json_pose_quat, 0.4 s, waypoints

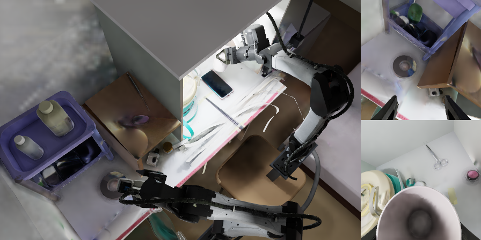R 466 -258 176, 76 14 -64, -15 -91 -38, 69. L 283 345 245, 79 19 -59, 47 -81 36, 62. Camera 31 398 1131, 32 -30 -90, -68 -73 0
{"right": {"position": [0.466, -0.258, 0.176], "rotation": [0.145, -0.893, 0.148, -0.400], "gripper": 0.069}, "left": {"position": [0.283, 0.345, 0.245], "rotation": [0.049, 0.837, 0.305, 0.452], "gripper": 0.062}}

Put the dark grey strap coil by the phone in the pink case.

{"right": {"position": [0.568, -0.302, 0.153], "rotation": [-0.059, -0.847, 0.130, -0.512], "gripper": 0.064}, "left": {"position": [0.321, 0.420, 0.227], "rotation": [-0.072, 0.855, 0.274, 0.435]}}
